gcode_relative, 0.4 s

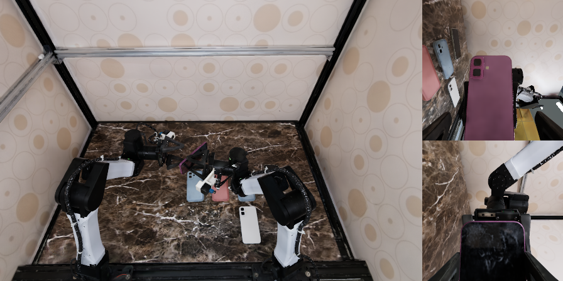R 345 10 193, 17 99 -1, 1 1 100, 71. L 388 49 198, -4 -100 -1, 0 -1 100, 94. Camera -130 -54 900, 64 -2 -77, -1 -100 1

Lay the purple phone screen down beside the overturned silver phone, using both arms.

T1 G91 G1 X0.4 Y-0.3 Z-0.9 A0.0 B-0.1 C0.1 S52.2
T2 G91 G1 X-8.0 Y-22.4 Z-0.4 A0.1 B0.3 C-0.4 S94.6
